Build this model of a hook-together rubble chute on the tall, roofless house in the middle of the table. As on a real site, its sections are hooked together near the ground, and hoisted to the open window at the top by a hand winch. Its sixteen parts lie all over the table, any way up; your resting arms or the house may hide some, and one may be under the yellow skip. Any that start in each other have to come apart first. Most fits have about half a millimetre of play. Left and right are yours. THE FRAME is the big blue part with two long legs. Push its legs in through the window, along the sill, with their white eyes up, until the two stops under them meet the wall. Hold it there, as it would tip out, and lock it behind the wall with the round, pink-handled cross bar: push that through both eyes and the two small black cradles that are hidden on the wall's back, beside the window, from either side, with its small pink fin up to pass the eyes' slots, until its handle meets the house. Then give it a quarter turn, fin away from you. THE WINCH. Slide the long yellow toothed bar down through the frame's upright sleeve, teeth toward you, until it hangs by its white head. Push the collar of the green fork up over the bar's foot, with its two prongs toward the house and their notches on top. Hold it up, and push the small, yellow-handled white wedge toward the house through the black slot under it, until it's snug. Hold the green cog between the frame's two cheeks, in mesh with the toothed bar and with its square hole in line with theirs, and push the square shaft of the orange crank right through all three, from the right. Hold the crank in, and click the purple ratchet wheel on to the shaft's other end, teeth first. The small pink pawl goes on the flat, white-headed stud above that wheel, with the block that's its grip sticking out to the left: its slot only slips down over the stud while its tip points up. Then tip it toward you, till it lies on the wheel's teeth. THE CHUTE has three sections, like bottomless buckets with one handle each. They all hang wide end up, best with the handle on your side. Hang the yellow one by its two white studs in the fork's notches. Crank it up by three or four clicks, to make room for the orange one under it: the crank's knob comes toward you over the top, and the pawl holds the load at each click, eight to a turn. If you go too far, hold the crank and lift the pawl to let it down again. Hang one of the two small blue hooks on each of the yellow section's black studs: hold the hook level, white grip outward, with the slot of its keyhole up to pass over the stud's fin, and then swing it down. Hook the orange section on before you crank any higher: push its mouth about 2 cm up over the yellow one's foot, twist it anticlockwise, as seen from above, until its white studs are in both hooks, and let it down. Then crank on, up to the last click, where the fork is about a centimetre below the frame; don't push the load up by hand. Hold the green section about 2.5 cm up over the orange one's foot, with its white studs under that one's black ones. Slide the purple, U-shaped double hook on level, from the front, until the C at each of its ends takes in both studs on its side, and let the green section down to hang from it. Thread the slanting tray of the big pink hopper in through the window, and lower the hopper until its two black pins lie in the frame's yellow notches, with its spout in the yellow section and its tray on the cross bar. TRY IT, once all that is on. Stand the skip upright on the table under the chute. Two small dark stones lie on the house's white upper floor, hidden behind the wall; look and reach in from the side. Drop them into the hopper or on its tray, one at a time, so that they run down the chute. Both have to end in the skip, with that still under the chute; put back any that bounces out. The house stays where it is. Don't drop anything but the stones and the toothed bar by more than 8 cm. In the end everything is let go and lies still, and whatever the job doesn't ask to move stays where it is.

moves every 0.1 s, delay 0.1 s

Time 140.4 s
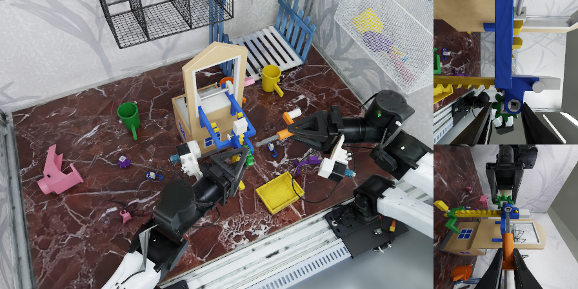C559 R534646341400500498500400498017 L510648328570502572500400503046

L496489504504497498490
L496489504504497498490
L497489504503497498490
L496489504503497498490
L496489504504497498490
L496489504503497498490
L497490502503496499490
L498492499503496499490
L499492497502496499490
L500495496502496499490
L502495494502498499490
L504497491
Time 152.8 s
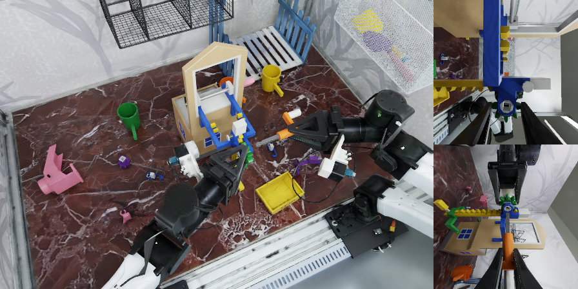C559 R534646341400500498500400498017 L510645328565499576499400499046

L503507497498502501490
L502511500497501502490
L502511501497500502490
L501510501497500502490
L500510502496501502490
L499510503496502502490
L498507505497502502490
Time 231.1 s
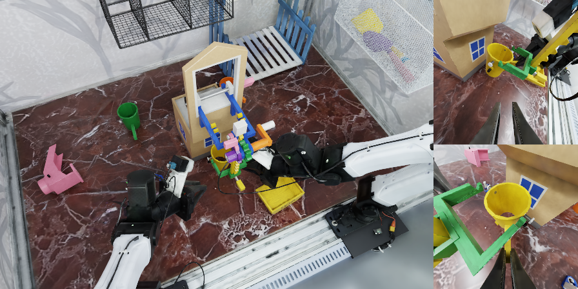C559 R515699349424558530533494594009 L486691330566546559574470440020

R502491498
R500488499
R498486496500499499492
R497485494500499500492
R498490494
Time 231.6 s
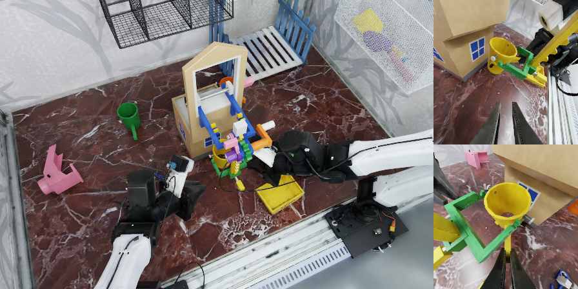C559 R516695348424558531534494594009 L486691330566546559574470440020

R498494495
R498497497
R498498498
R497497498
R497497497
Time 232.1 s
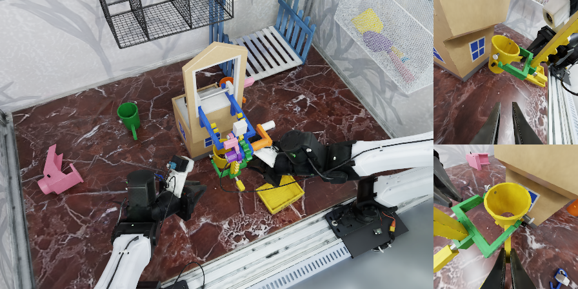C559 R516694348424558531534494594009 L486691330566546559574470440020

R497497498
R499499498
hold
hold
hold
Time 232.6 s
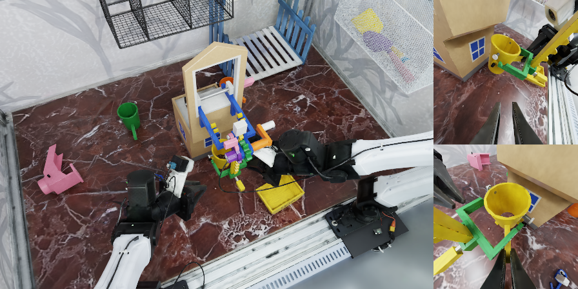C559 R515693347425558530533494594009 L486691330566546559574470440020

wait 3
R501501500500500499492
R504503500500501496492
R504502498500501496492
R504501497500501495492
R504500497499501496492
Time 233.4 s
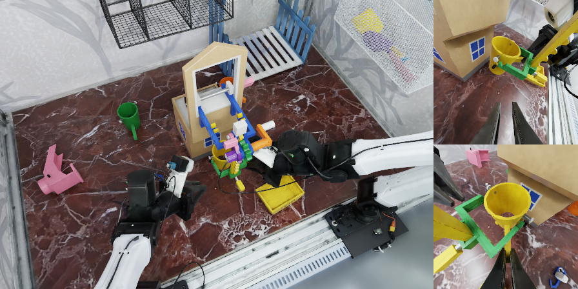C559 R516694347426560530533493594009 L486691330566546559574470440020

R504499497499501496492
R503499496498501498492
R503499495497500498492
R503499496497500499492
R503498496496500499492
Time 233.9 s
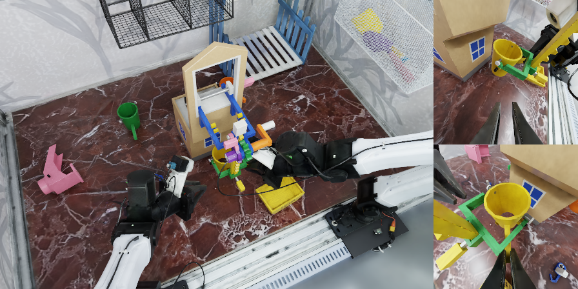C559 R516694345429564530533494594009 L486691330566546559574470440020

R503499495496499499492
R503498494496499499492
R503499494496499499492
R503499493496499499492
R501499493496498499492
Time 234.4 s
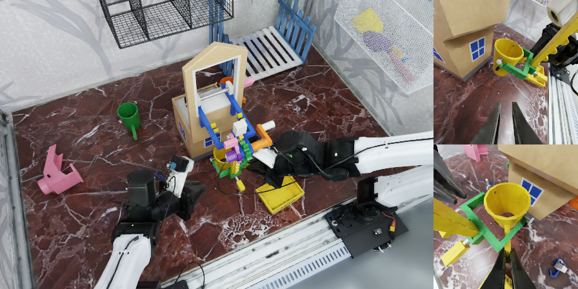C559 R517693345430566529535495594009 L486691330566546559574470440020

R500498494497498500492
R500498495
R500499496
R500499496
R500498496
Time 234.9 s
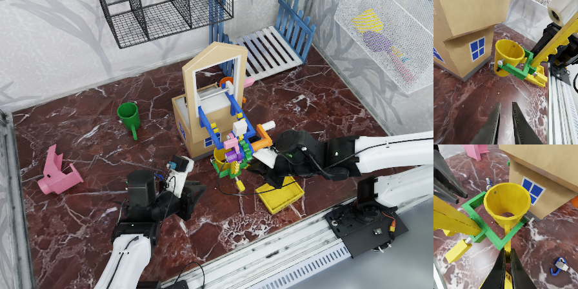C559 R517693344431566528535497594009 L486691330566546559574470440020

R500498496
R500498497
R500499498
hold
hold
